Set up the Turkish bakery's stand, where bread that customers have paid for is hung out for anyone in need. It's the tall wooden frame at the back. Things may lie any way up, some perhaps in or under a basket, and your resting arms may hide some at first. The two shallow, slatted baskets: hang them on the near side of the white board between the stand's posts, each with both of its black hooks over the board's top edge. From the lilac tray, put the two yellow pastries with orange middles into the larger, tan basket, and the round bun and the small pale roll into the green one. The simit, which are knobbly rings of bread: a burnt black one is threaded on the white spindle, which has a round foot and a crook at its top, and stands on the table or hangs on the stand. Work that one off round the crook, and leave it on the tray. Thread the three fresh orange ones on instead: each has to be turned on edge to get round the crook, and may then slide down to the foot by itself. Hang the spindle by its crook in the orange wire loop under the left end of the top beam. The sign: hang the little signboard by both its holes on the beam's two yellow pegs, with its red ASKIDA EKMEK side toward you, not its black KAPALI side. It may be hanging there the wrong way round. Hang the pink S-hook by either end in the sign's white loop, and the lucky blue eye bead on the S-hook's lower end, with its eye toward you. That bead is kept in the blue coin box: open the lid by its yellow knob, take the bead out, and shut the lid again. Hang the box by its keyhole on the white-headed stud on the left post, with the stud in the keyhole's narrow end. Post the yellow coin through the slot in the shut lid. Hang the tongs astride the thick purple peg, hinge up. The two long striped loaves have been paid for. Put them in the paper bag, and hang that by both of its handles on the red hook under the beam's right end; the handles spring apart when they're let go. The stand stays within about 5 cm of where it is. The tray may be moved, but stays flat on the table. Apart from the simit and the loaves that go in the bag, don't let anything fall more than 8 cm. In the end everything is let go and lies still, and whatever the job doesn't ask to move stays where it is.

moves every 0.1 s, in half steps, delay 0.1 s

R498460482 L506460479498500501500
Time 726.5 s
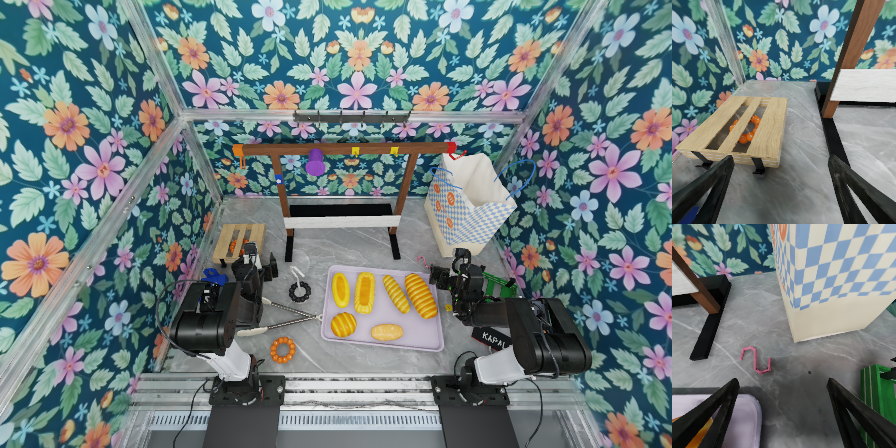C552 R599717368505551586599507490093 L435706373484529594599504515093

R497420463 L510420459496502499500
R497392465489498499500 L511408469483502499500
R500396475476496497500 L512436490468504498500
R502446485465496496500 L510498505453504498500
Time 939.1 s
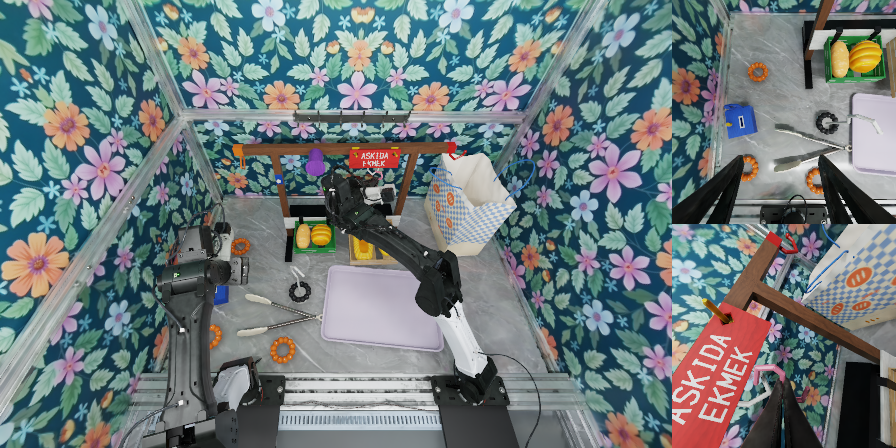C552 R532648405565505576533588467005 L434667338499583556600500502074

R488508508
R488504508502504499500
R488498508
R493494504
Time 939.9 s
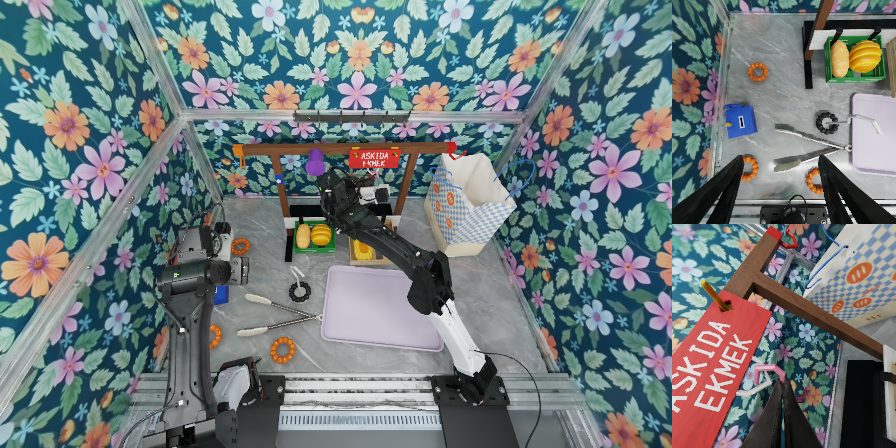C552 R530649406567503575533589467005 L434667338499583556600500502074

hold
hold
R497502503497500497500
R495502504496500495500
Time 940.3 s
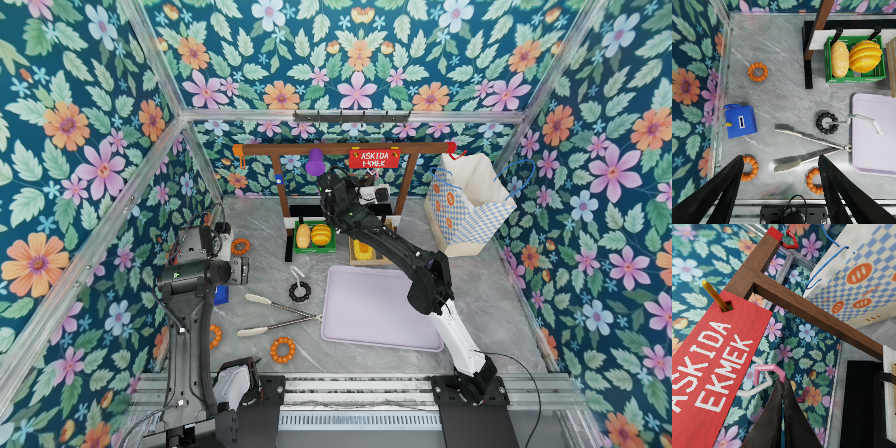C552 R530649407567503574533588466005 L434667338499583556600500502074

R495502504493500492500
R495502504493500490500
R493504504493498490500
R491506505493498490500
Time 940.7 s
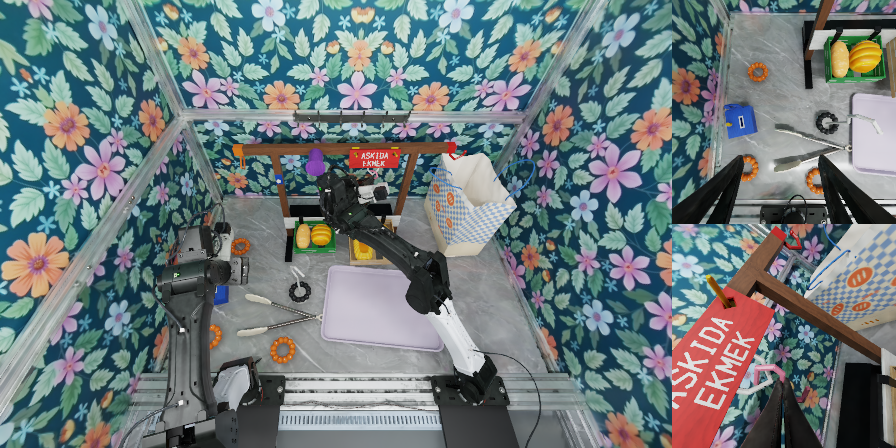C552 R529649407567503574536586464005 L434667338499583556600500502074

R491508505493496490500
R493512504493498490500
R495516506490498488500
R495512504490496488500
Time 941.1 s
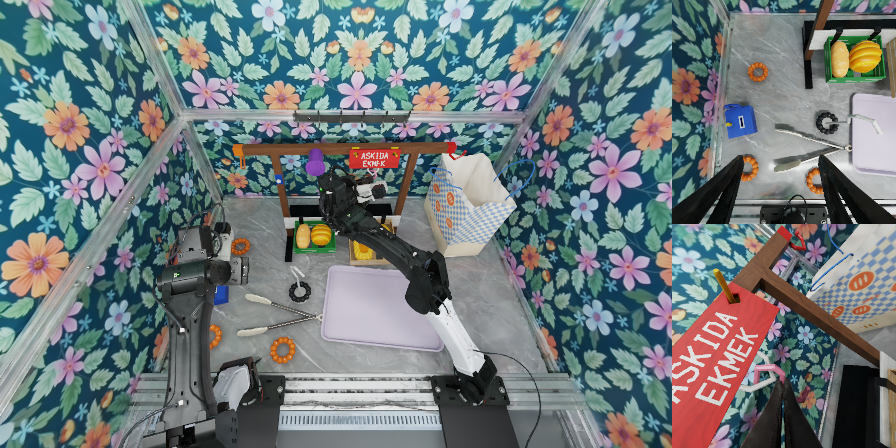C552 R529649407568503574539584461005 L434667338499583556600500502074

R495512504493496490500
R497514503493496490500
R497506503496496493500
R498500501496496495500
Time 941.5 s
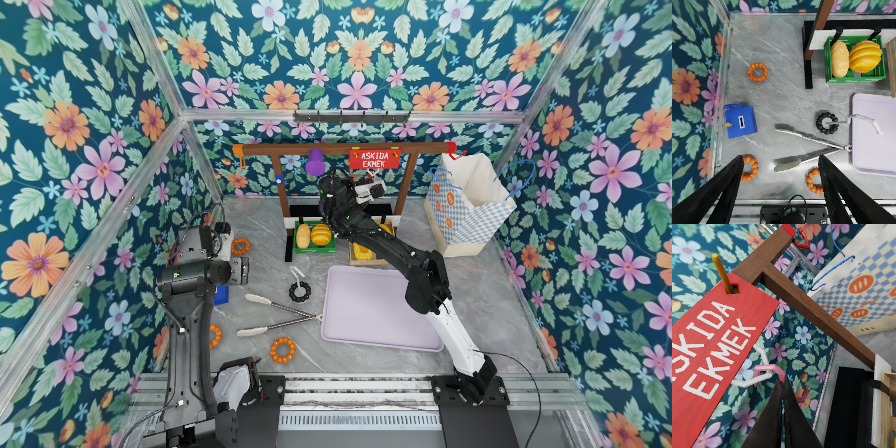C552 R528651407568502573542581459005 L434667338499583556600500502074

R499500503496496495500
R499500503497496497500
R498500501497496497500
hold
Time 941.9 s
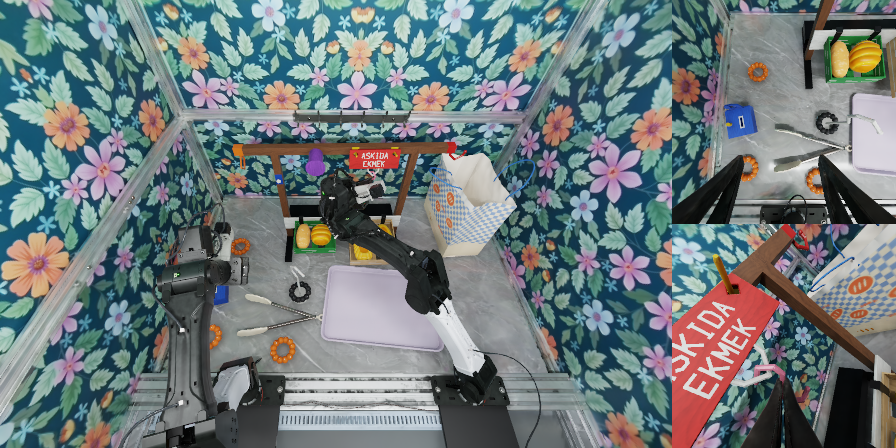C552 R528651407568502573542580458005 L434667338499583556600500502074

hold
hold
hold
hold
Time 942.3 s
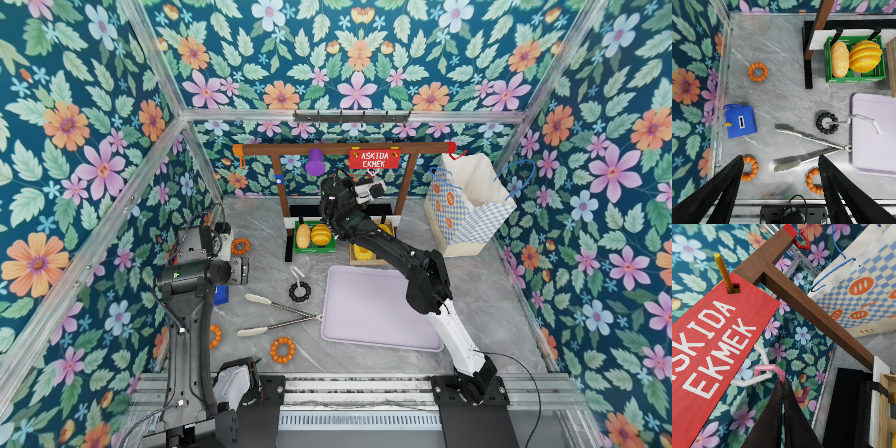C552 R528651407568502574544579458005 L434667338499583556600500502074

hold
hold
hold
R499500503500500500514
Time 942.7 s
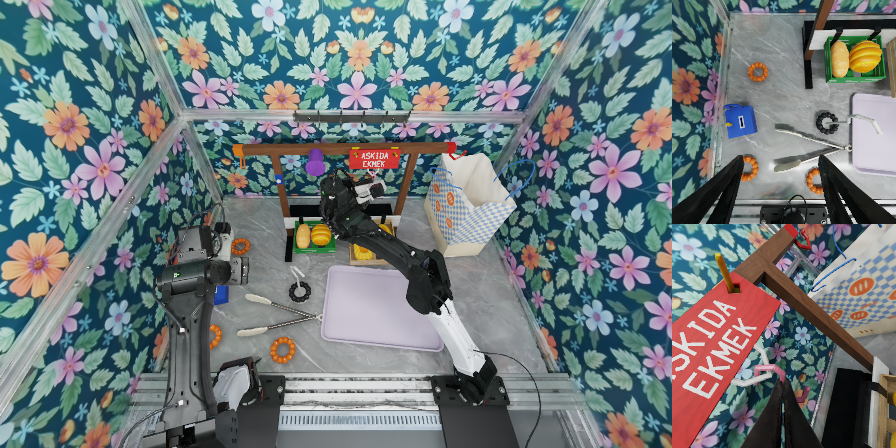C552 R528651407568502574544579457005 L434667338499583556600500502074

R499500503500500500510
R500498500501500502506
hold
R502496499
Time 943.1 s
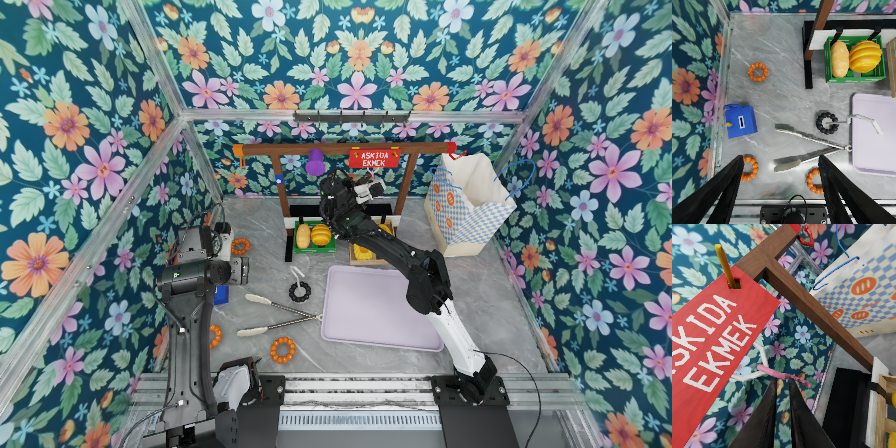C552 R528651408566502575546578457015 L434667338499583556600500502074

R502494499503502503500
R495492491505502503500
R489496485
R482498476
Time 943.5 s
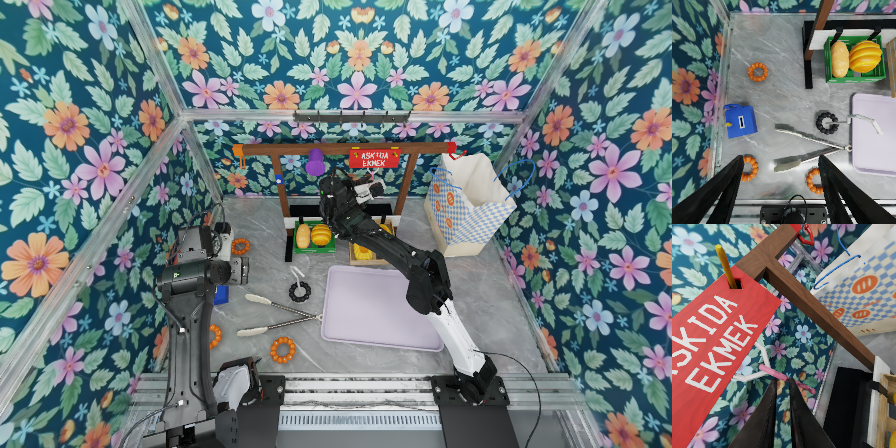C552 R527651407566502575545579458015 L434667338499583556600500502074

R480500469
R471502455497498497500
R482498464
R496490474
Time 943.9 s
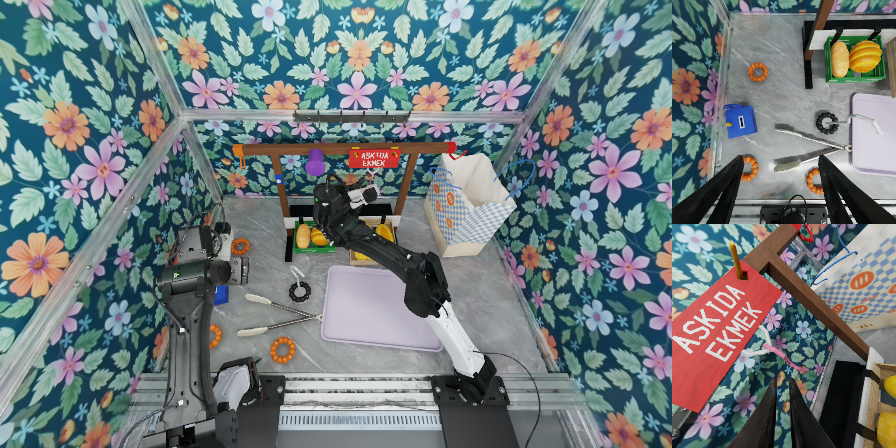C552 R522654403564502577548577458015 L434667338499583556600500502074

R514470483504504505500
R524468490504506505500
R524466490504506505500
R524466490504506505500
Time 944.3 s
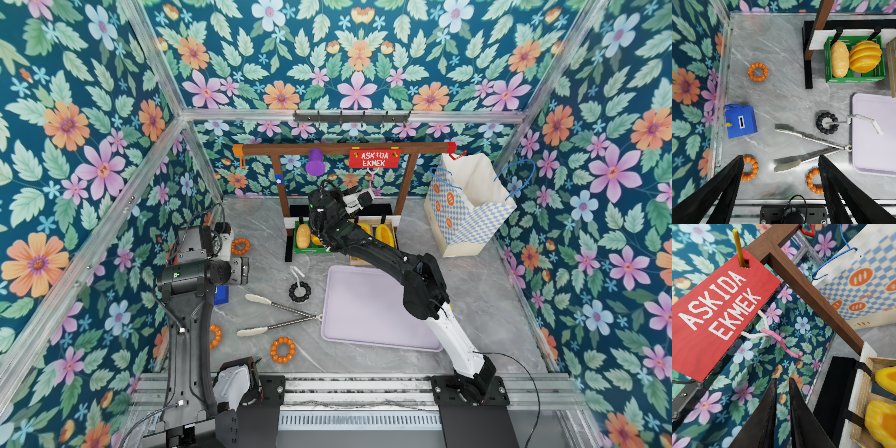C552 R519655402563502578550576458015 L434667338499583556600500502074

R521470493504506505500
R515482495503504503500
R506498498
R500508500
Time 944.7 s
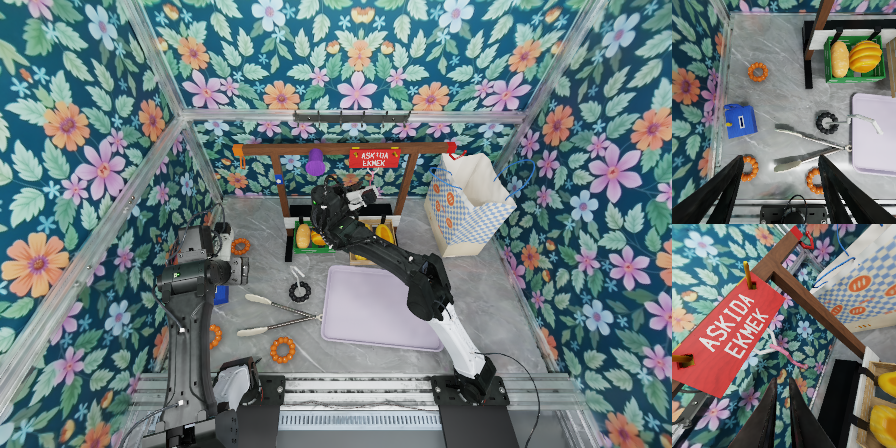C552 R521650400563502577547578459015 L434667338499583556600500502074

R501510502
R501510502
R501510502
R501508502
R501508502
R500506500
R500506500
R500506500
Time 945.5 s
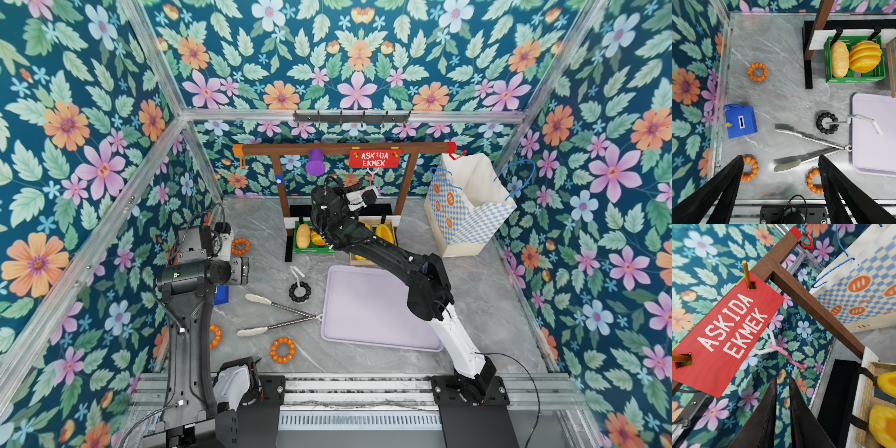C552 R521650400563502577547578459015 L434667338499583556600500502074

R500504500
hold
hold
hold
